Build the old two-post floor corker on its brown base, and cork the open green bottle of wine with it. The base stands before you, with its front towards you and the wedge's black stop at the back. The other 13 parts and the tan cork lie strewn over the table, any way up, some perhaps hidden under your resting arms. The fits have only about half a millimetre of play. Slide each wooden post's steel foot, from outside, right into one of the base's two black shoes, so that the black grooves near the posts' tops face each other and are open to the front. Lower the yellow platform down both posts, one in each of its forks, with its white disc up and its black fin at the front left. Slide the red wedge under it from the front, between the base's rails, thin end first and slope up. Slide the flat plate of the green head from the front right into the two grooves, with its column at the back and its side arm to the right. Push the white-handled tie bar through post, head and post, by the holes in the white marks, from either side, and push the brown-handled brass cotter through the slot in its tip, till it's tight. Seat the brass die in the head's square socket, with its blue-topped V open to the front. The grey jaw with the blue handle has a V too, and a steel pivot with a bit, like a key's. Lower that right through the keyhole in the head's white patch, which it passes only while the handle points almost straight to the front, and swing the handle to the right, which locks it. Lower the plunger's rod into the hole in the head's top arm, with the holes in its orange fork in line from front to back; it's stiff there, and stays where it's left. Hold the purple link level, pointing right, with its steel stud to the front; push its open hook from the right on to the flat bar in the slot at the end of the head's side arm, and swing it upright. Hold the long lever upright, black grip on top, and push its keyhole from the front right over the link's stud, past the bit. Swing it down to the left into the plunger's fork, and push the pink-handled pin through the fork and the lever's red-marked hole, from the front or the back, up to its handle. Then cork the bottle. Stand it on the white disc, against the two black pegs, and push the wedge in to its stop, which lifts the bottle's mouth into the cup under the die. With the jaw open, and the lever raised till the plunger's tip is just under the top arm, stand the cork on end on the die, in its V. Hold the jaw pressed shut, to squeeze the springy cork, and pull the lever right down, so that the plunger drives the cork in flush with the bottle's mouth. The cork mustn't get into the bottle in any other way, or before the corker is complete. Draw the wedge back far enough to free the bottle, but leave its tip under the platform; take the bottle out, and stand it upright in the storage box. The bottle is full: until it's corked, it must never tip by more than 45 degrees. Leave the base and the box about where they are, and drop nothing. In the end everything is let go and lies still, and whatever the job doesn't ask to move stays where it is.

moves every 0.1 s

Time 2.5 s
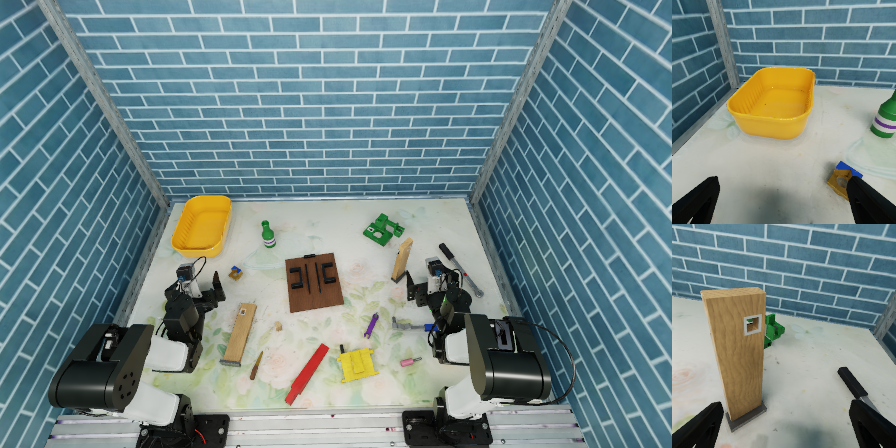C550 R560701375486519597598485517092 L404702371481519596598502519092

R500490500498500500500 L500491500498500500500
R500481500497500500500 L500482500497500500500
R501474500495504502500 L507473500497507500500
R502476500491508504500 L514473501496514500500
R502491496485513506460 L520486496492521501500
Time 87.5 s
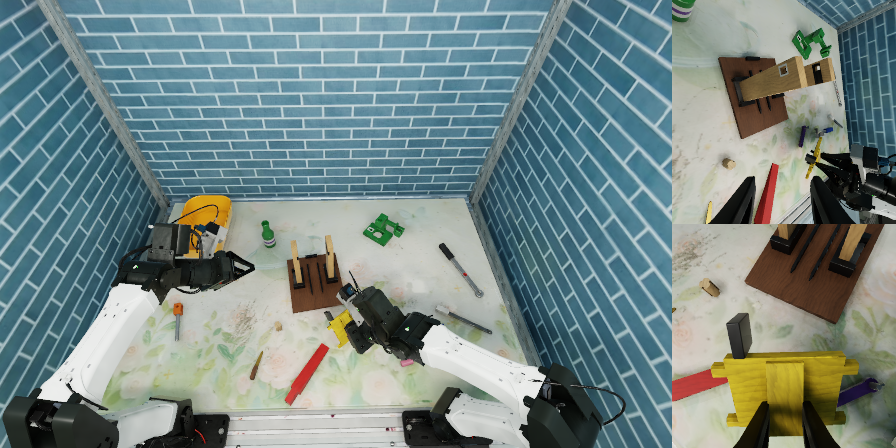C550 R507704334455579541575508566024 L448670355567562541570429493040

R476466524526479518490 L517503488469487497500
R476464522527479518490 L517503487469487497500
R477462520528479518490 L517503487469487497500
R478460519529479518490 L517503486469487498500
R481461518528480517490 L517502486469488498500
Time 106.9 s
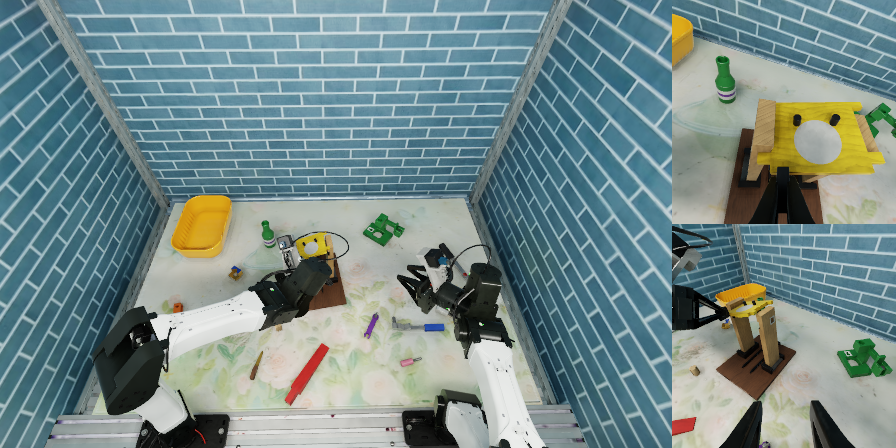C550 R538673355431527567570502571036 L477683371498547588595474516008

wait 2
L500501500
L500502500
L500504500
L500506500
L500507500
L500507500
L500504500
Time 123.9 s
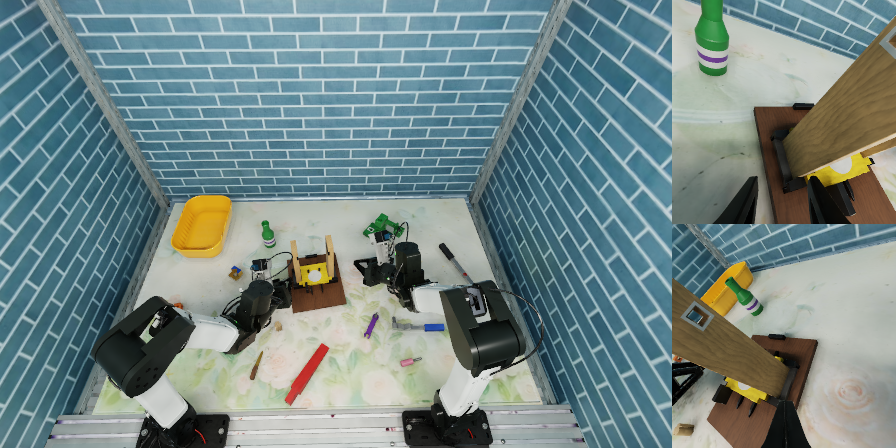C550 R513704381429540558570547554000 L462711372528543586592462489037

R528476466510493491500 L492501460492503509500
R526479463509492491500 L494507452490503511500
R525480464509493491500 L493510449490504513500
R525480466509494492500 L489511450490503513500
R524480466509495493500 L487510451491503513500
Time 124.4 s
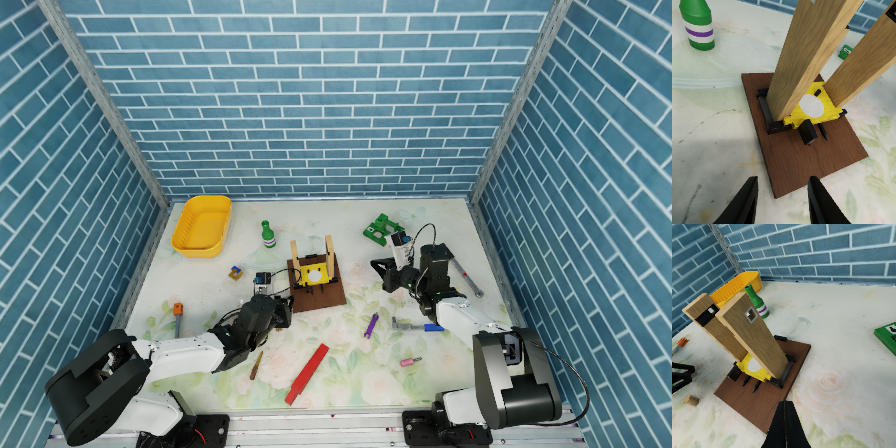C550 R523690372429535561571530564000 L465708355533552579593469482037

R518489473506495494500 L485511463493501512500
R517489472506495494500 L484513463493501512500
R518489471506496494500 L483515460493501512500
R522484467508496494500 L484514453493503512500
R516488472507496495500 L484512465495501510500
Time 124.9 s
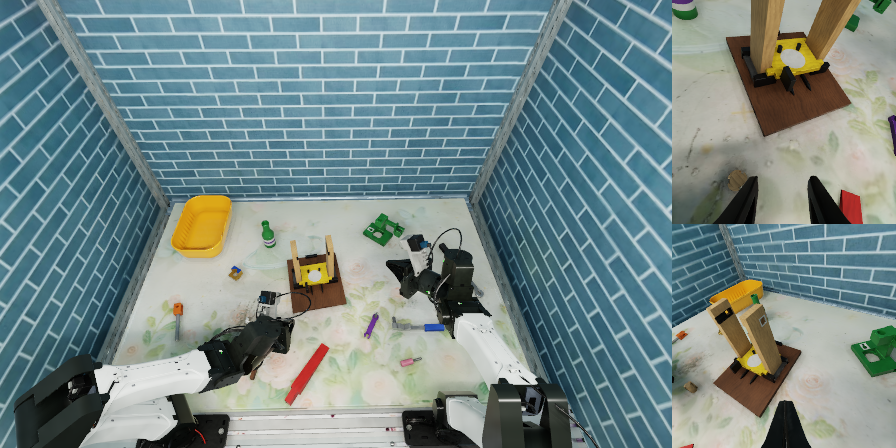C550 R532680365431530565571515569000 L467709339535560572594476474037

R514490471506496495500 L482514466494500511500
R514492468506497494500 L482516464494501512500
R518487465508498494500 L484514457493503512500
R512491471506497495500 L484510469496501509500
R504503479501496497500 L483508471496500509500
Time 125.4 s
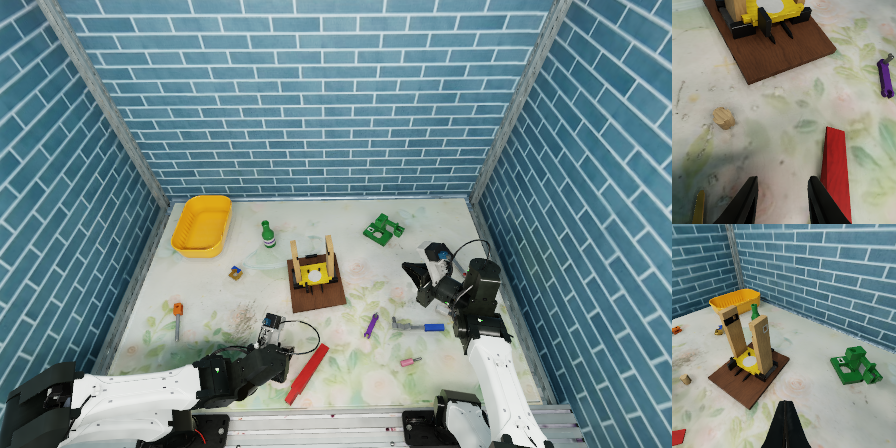C550 R538671357432525569572499570000 L467712323535569563593482467037

R499511487497496499500 L485506469496500510500
R499511490496497500500 L488503462496502510500
R500509492497498501500 L489500475498500507500
R500509493497499501500 L486499477499500508500
R500508493497499501500 L486499474500501509500
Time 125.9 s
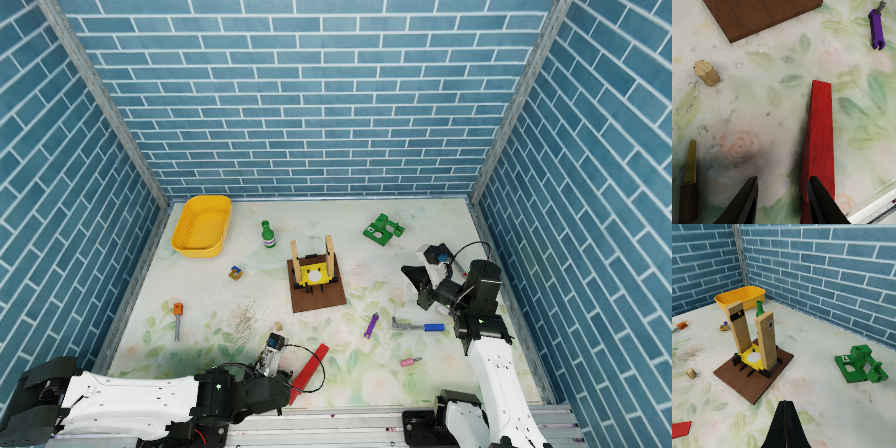C550 R538672356431526567570500572000 L468713309535576556591488460037

R500507494 L490496465500504510500
R500504495 L489497477501501508500
R500502497 L485498480503500509500
L483498481504501509500
L486496477505504509500
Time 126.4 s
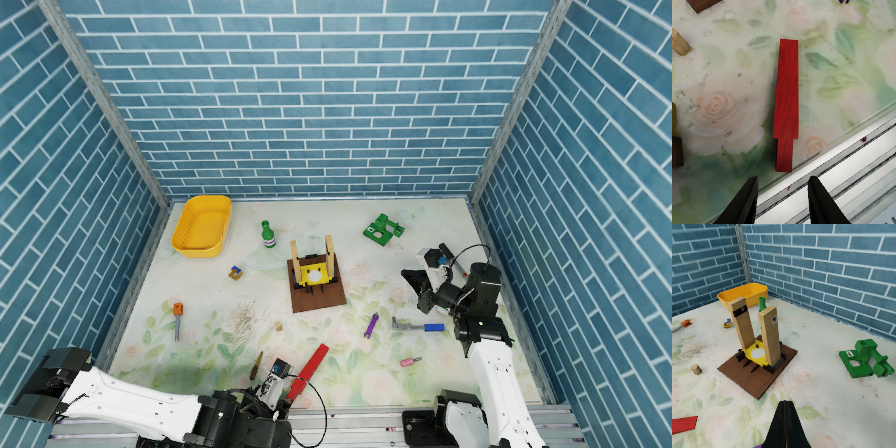C550 R538674354430527566569502572000 L469712293535579550586493450037

L486496482505503508500
L486497493506500506500
L488503505506498505500
L491507513506498504500
L493509515506498504500
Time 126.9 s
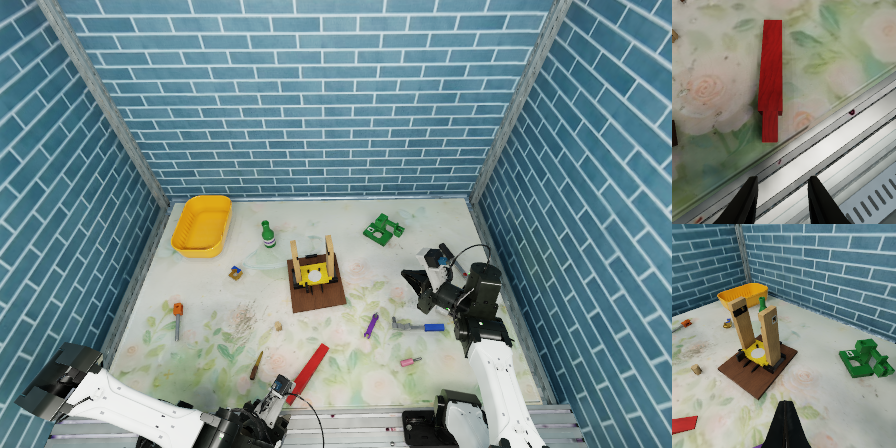C550 R538674354430527566569502572000 L469712287535580548584496446037

L494510515505499503500
L494511515506500504500
L494511514505501504500
L494511513505501504500
L494510513505501504500
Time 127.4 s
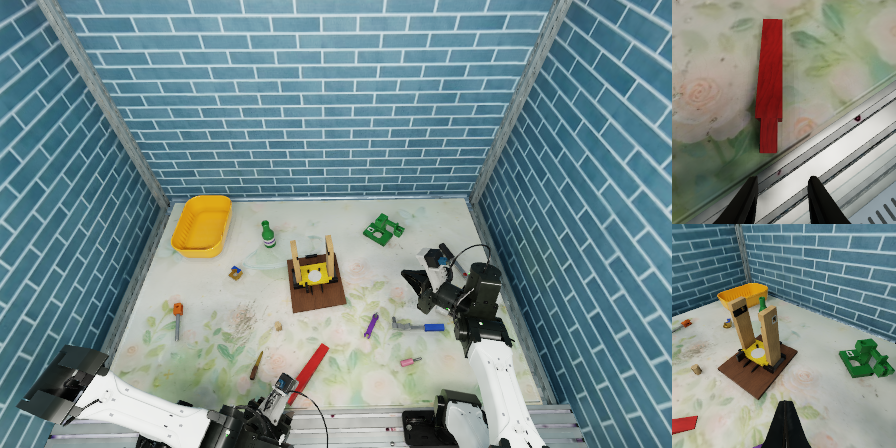C550 R538674354430527566569502572000 L470715289534580549584497446037

L493508511505501504500
L492506510504500504500
L490505510504500504500
L489504510504500504500
L489505510504500504500
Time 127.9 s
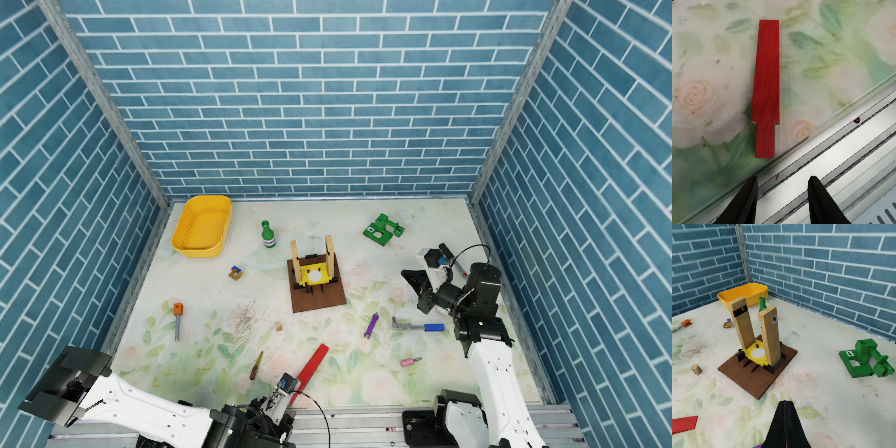C550 R538674354430527566569502572000 L471716290535580549584497446037

L488504510504500504500
L491502508504500503500
L495499505503500502500
L497498504
L497498503
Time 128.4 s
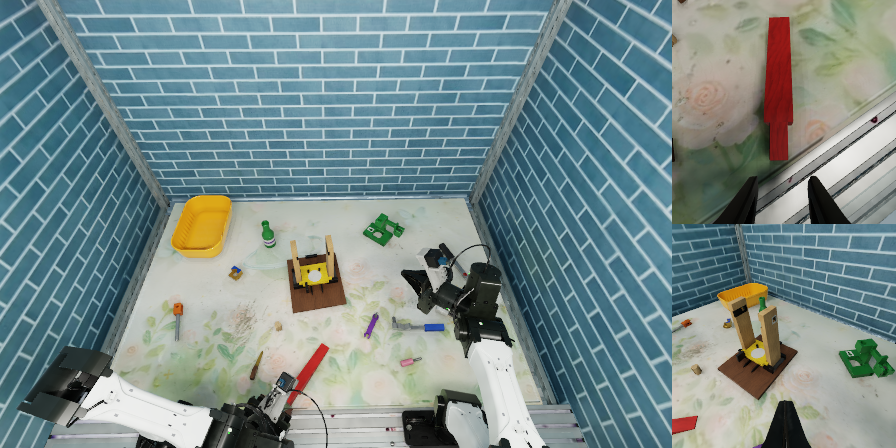C550 R538674354430527566569502572000 L468717291532579551584501445037

L498499502
hold
hold
hold
hold
L506506504500500498500
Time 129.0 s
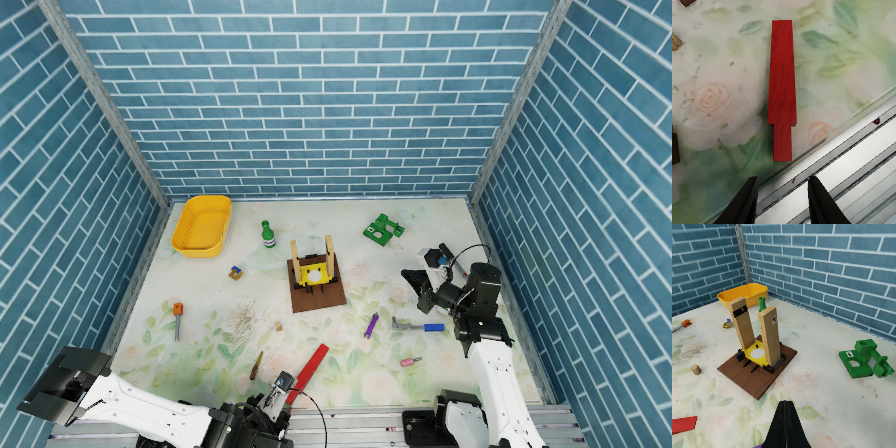C550 R538673354430527566569501572000 L468717292532579552584502446037

L510510507499501498500
L514512507499502497500
L514512505499502497500
L513511502498503498500
L511510501498502498500
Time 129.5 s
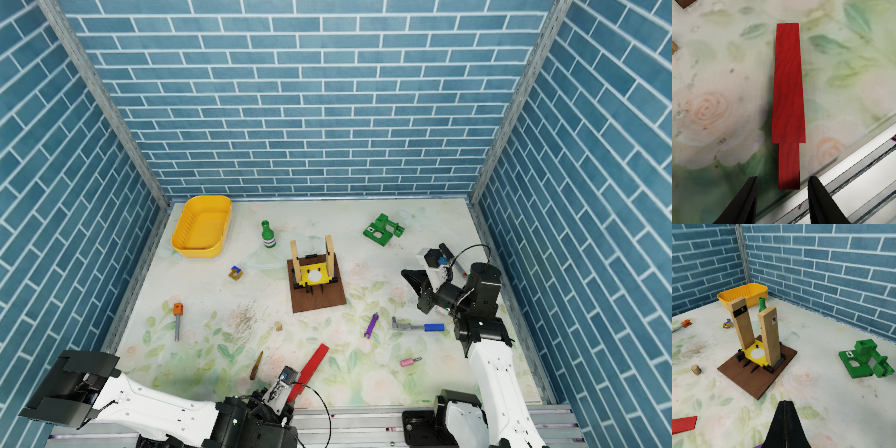C550 R538673354430527566569501572000 L469721296532578554584503446037

L510510500498502499500
L508508498497502499500
L507508499497501499500
L505509499497501499500
L504511499
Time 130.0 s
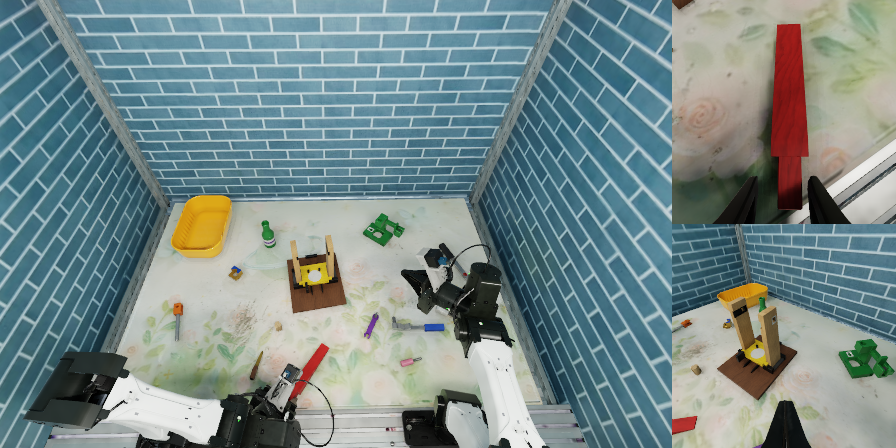C550 R538673354430527566569501572000 L470723298531578554584503447037

L504509498497501500500
L506506496497501499500
L507504495497501499500
L507503495497501499500
L506502495497501499500
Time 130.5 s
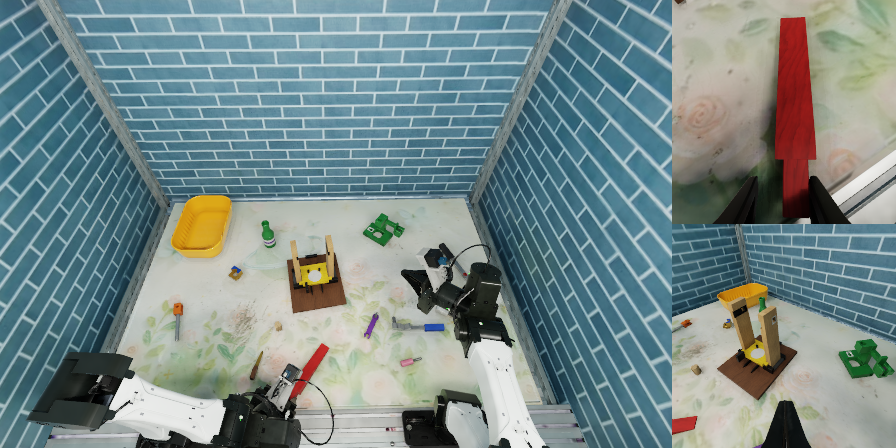C550 R538673354430527566569501572000 L470724299530578555585505447037

L507502495497501498500
L507501495497501498500
L506500496498501498500
L504499497
L503498499
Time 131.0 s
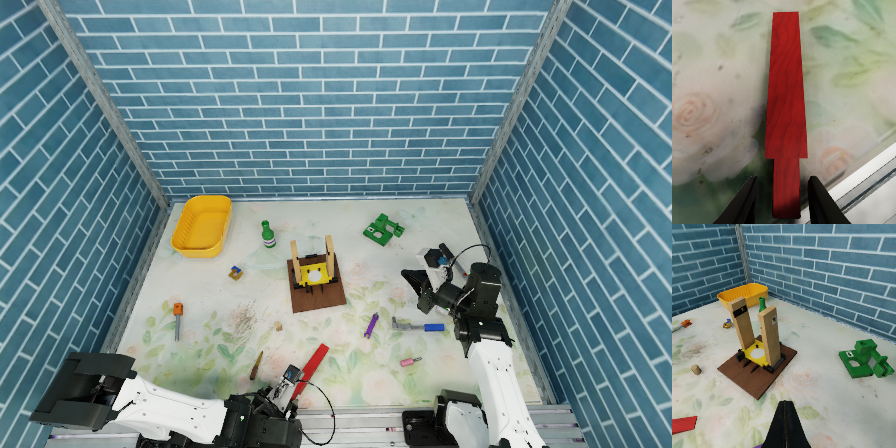C550 R538673354430527566569501572000 L471725298532579552584502446037

L502499499
L502499500
L501499500
hold
L500499500500500501463
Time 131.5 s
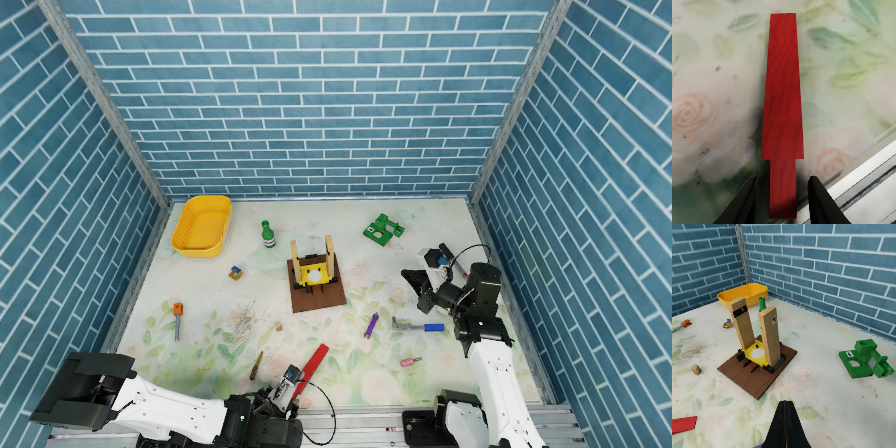C550 R538673354430527566569501572000 L471725298532579552584501446027

L500499500500500501463
L499500500500500501483
L497501501500500501485
L497501501500500501485
L497501501500500501485
L497501501
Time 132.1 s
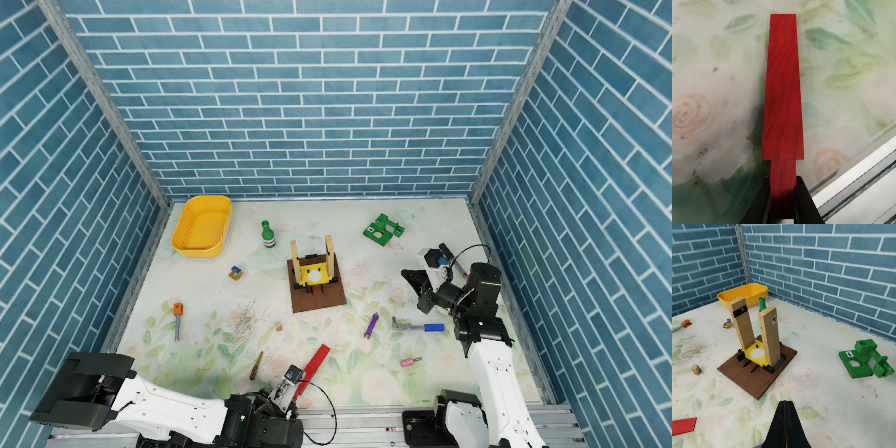C550 R538673354430527566569501572000 L472725297532579552584501446016

L498501501
L498501501
L498501501
L498501501
hold
L498501501
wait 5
L498494500
L497487500501500502490
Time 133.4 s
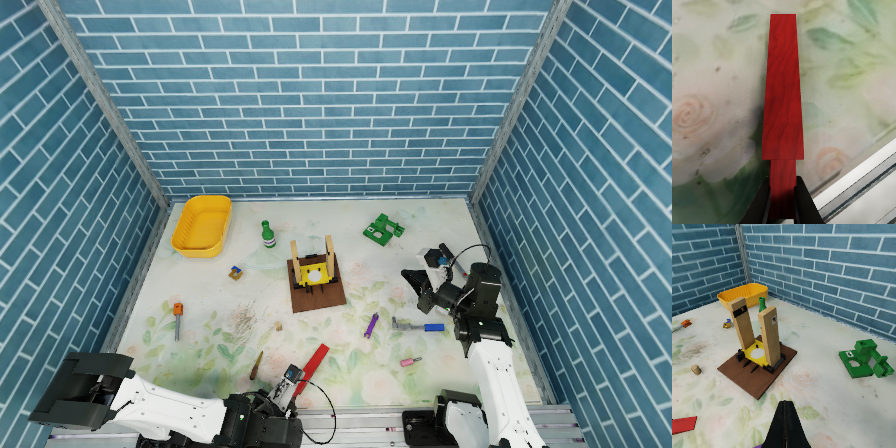C550 R538673354430527566569501572000 L471724298532579552584502446016

L496477500501500503490
L497467500501499503490
L508459504500492500490
L515457509499486498490
L520465516499479498490
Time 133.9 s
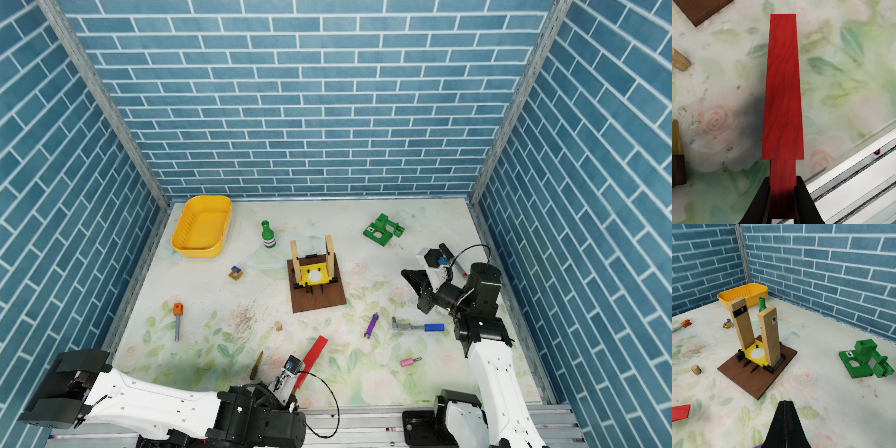C550 R538673354430527566569501572000 L473712299527580553588502452016

L521474520499476499490
L522484523500474500490
L523488524501474499490
L524491526502474499490
L524494528503474498490
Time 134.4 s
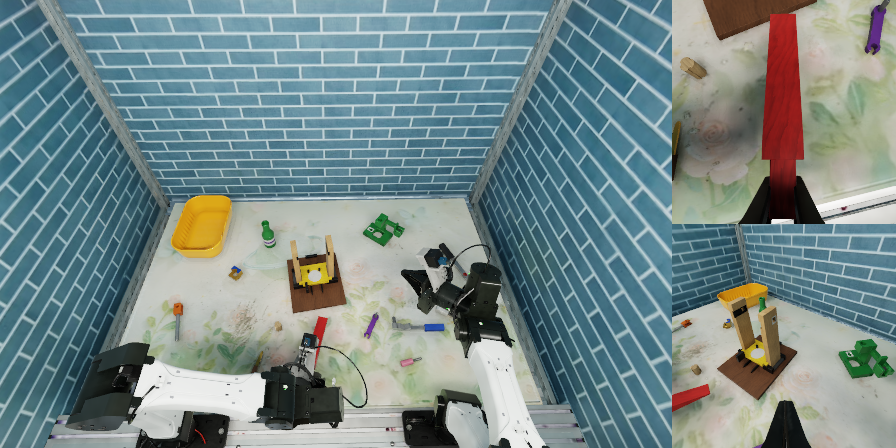C550 R538673354430527566569501572000 L483708308510582556598501481016

L524498531504474498490
L523501532505475498490
L521505532505477499490
L519507530505480499490
L511505521505486499490
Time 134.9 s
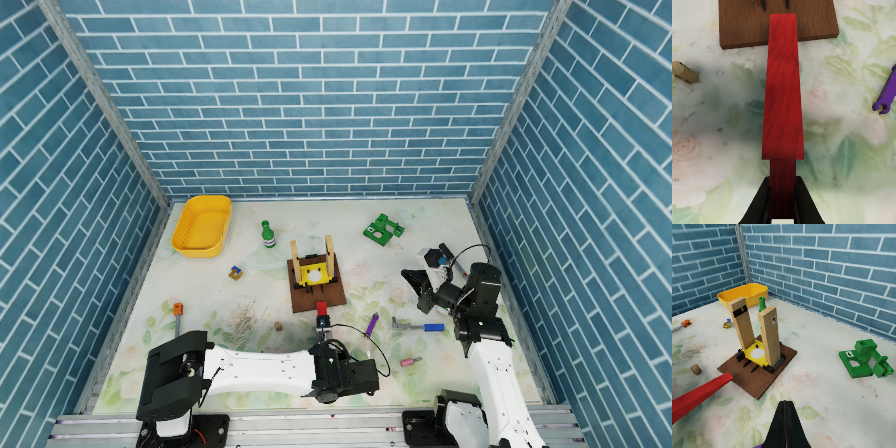C550 R538673354430527566569501572000 L493711319495582558600500509016

L506508518504491500490
L504509515504494500490
L506511516504495500490
L508510514504496499490
L509507512505498498490
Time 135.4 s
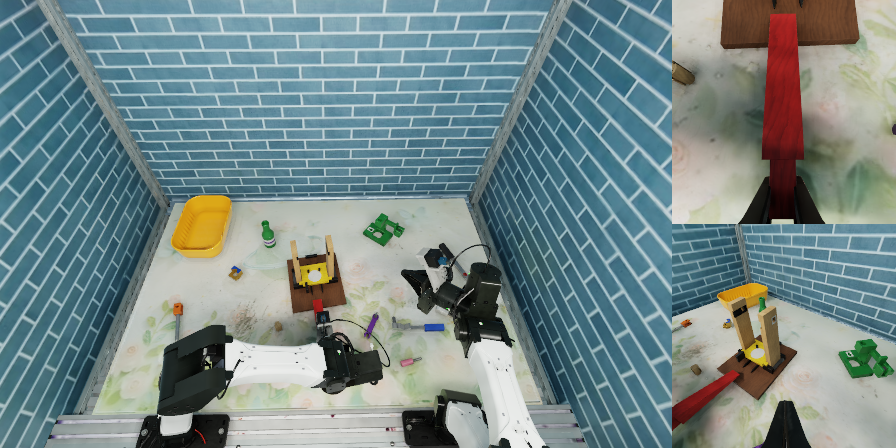C550 R538673354430527566569501572000 L492716323489581557599502516016

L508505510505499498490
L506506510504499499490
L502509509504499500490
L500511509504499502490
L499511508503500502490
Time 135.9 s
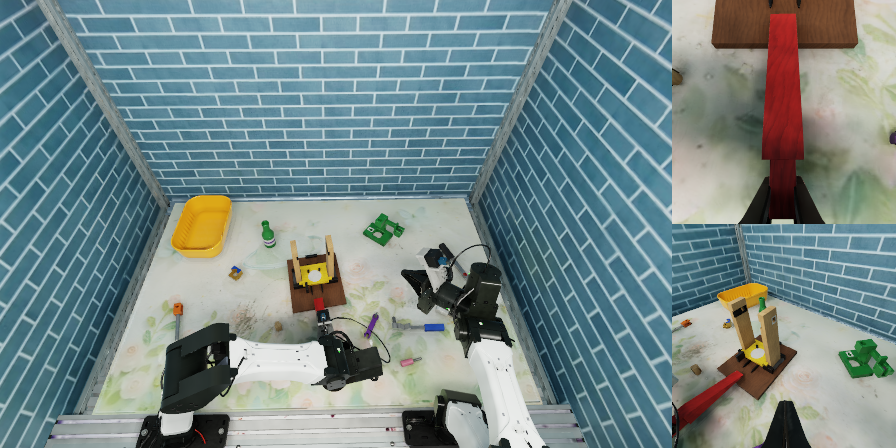C550 R538673354430527566569501572000 L493718325491581558598499518016

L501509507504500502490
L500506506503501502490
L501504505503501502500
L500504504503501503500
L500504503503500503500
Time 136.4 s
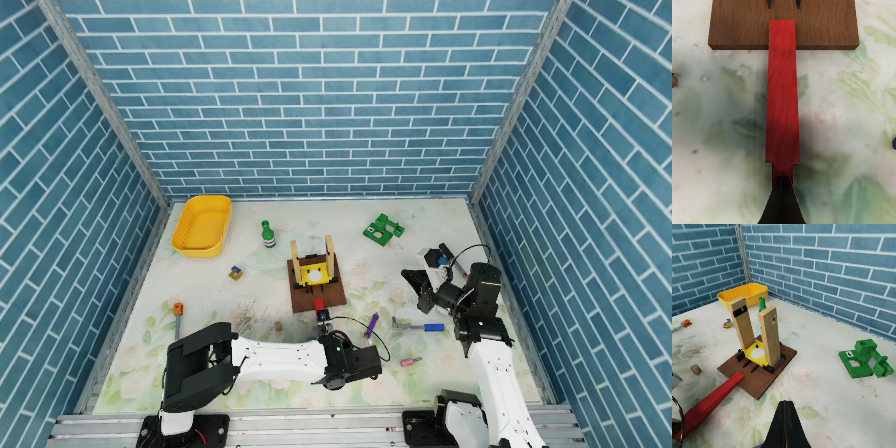C550 R538673354430527566569501572000 L493719327491581558598498518000

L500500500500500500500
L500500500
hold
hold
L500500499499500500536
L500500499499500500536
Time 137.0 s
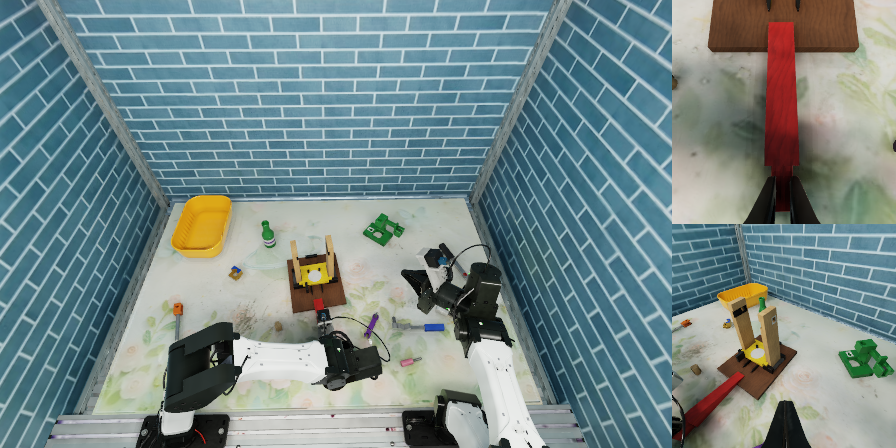C550 R538673354430527566569501572000 L493719327490580559598499518023

L499500499499500500524
hold
hold
hold
hold
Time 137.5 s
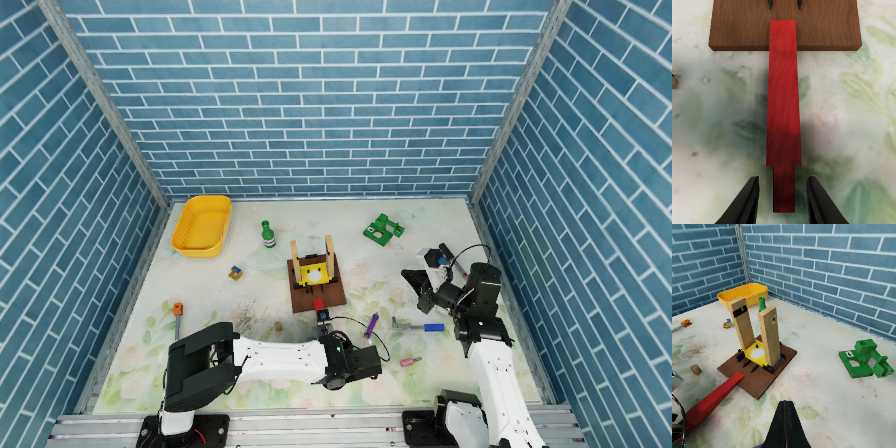C550 R538673354430527566569501572000 L493720327490580559598499518035

L502503498502500499500
L504506497503499499500
L504506497503499499500
L504508498504499499500
L504511498504499500500
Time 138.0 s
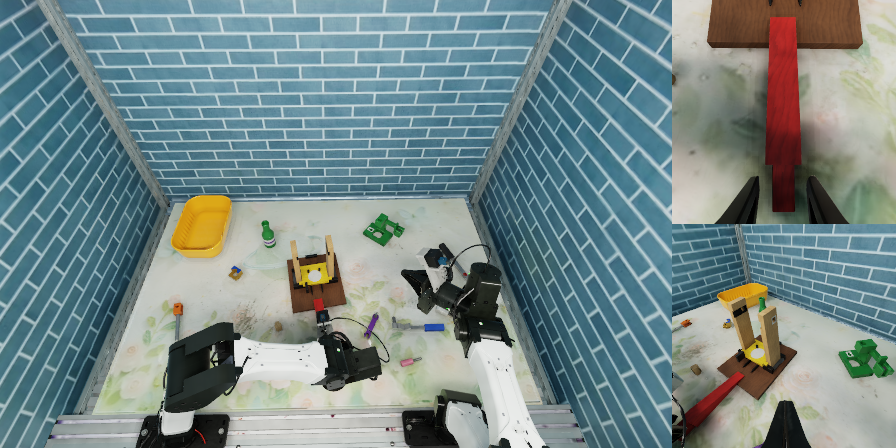C550 R538673354430527566569501572000 L493721326491580559598498518035

L503513497504500500500
L502510499504499500500
L501509500504499500500
L502509501504499500500
L501510501503499501500
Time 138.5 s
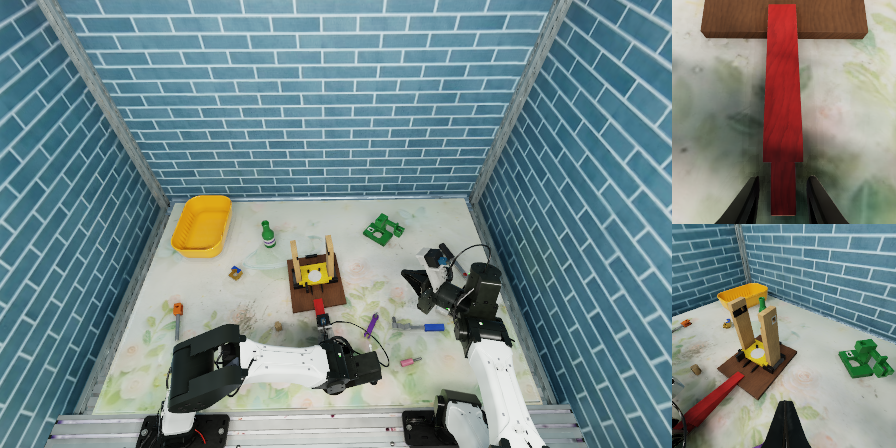C550 R538673354430527566569501572000 L493723326491580559598498518035

L501508500503499501500
L501505500503499501500
L502504500503499500500
L502504501503499500500
L502504501503500500500
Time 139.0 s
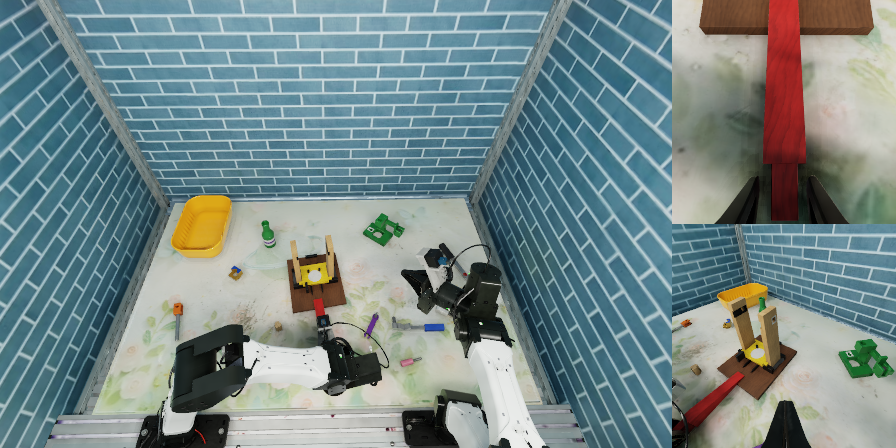C550 R538673354430527566569501572000 L493725326490580559598499519035

L501503501503500500500
hold
hold
L499500500501500500464
L499501500500500501464
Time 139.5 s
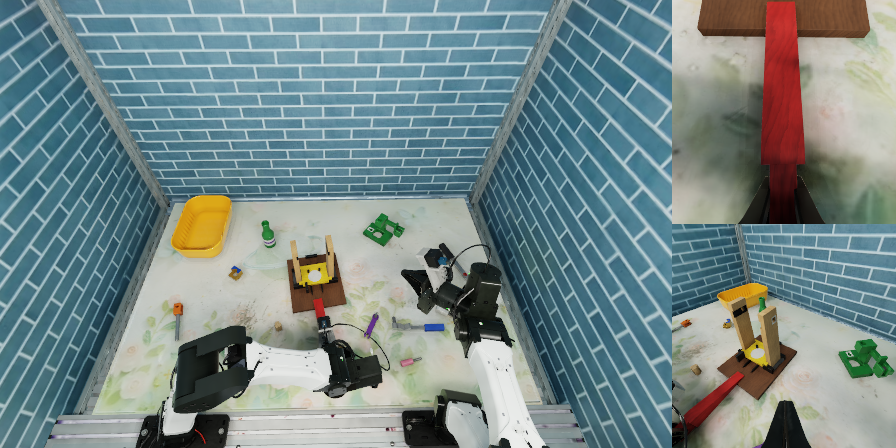C550 R538673354430527566569501572000 L494725326490578561598498519016

L499501500500500501485
L500500499500500500485
L500500499499500500485
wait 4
L498498499497501501490
L496495499494501502490
L496492499492501501490
L498489498490502501490
L500486500491502499490
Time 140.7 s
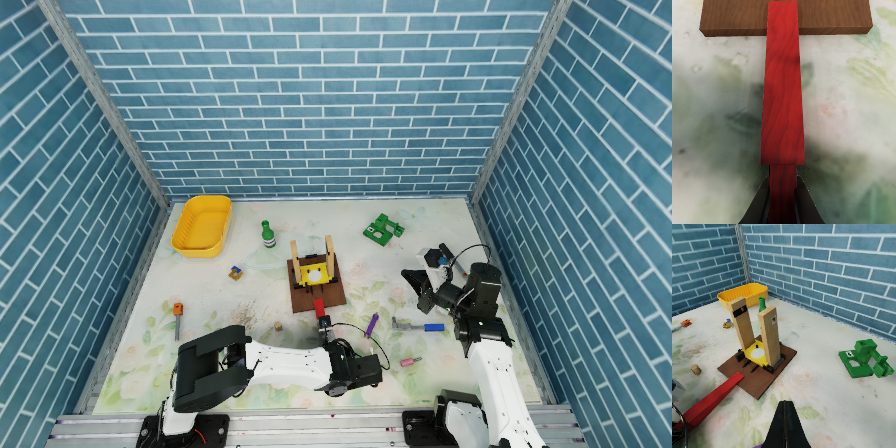C550 R538673354430527566569501572000 L493724326489580559598501518016

L502483502491501498490
L501486504493501497490
L501488506494501497490
L500489505496501497490
L501490503496501497490
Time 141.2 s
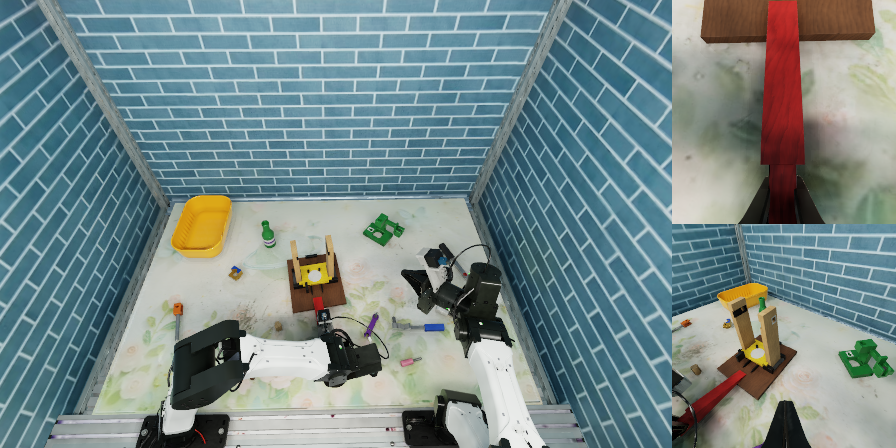C550 R538673354430527566569501572000 L493723327488582556598502518016

L502491501497501497490
L502491501497501497490
L502491501497501497490
L502491501497501497490
L502492500498500497490
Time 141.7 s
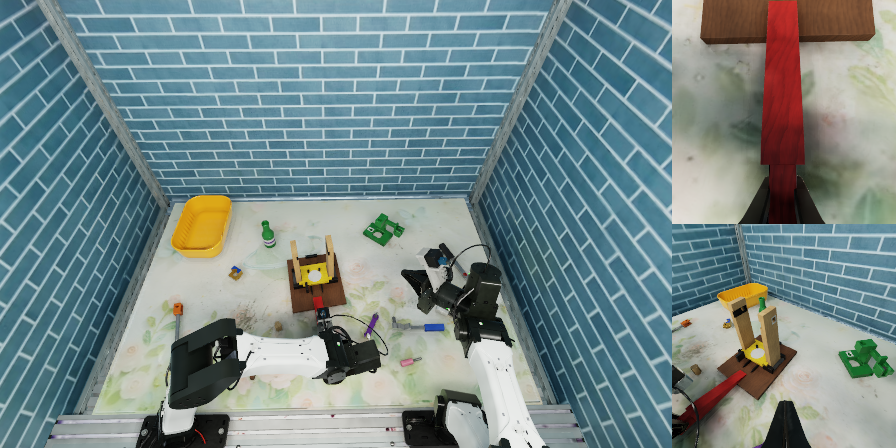C550 R538673354430527566569501572000 L492722328490584554598501517016

L502493500
L503495500
L502496501
L502496501
L502497501
L502497501
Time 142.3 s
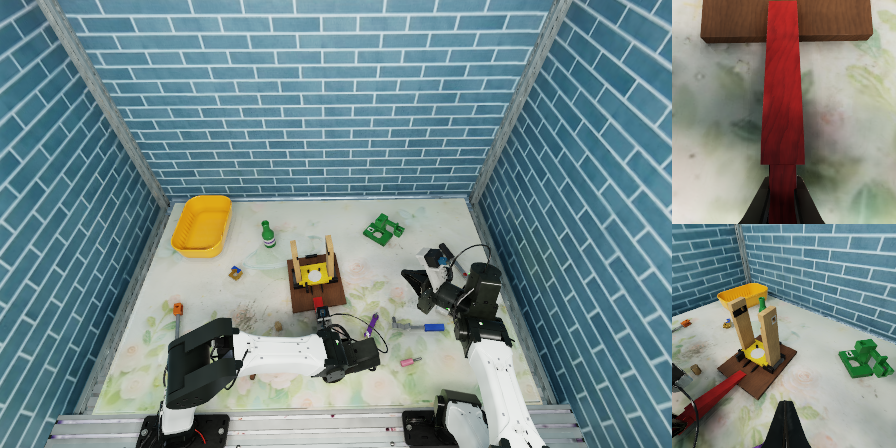C550 R538673354430527566569501572000 L493721327490585553598500517016

L502498501
L501498501
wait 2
L500498503
L501497505
L500498505
L499500506
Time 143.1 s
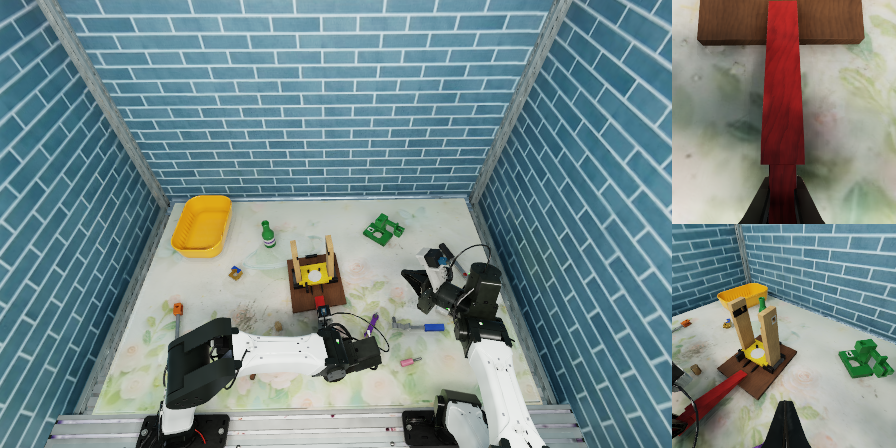C550 R538673354430527566569501572000 L494720328491584553598499517016

L497502507
L497502509
L498502510500501501490
L499502511
L499502515501502500490
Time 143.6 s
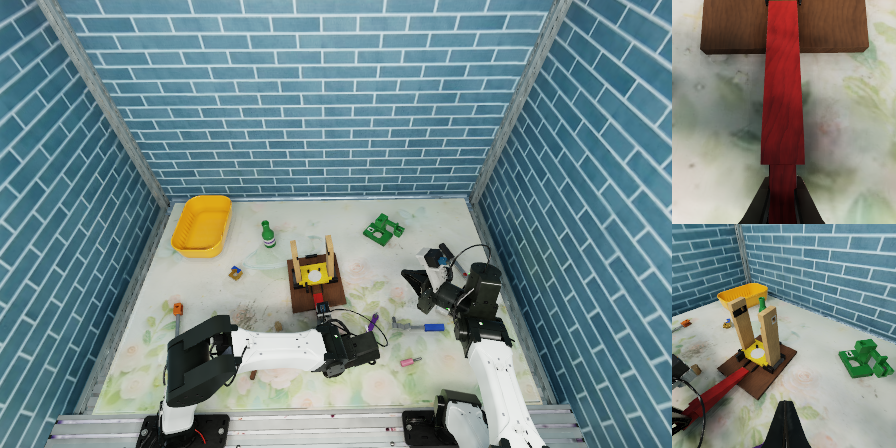C550 R538673354430527566569501572000 L492720330490584553598500517016

L499502518
L498503522
L497503524
L497503524
L497503523
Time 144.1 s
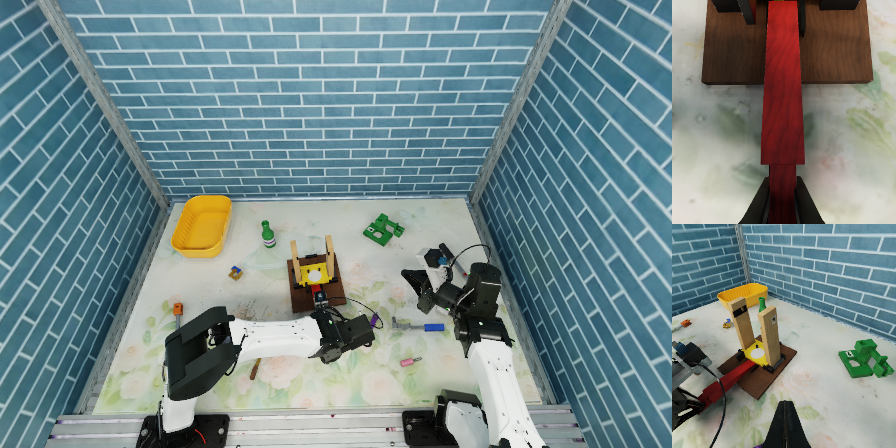C550 R538673354430527566569501572000 L490720338490584553598501518016

L499504522
L500504521
L502504517
L503504515
L504504514
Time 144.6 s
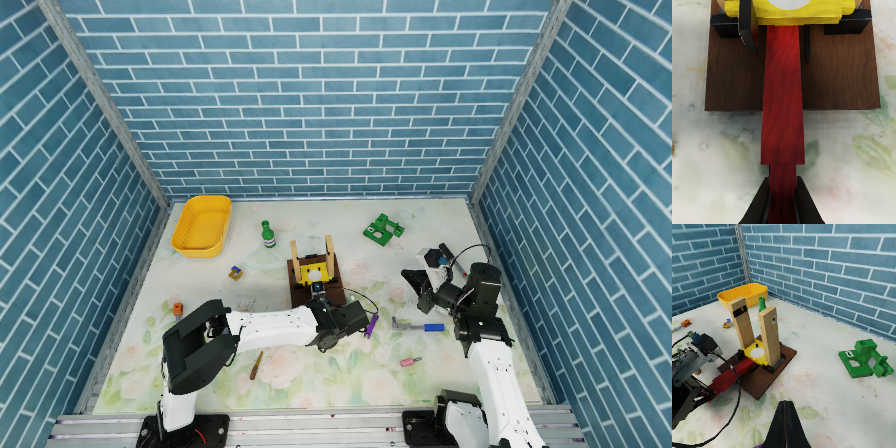C550 R538673354430527566569501572000 L488720344490584553599502517016

L504505514
L504505514
L504505513500500499490
L504506512
L504506513
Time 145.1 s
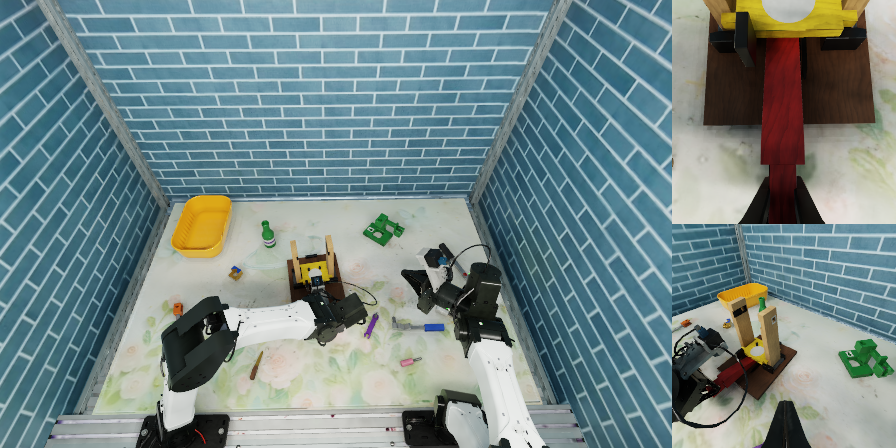C550 R538673354430527566569501572000 L488719348491584553599501517016

L502509510
L502510508
L503511505
L503511505
L503511505
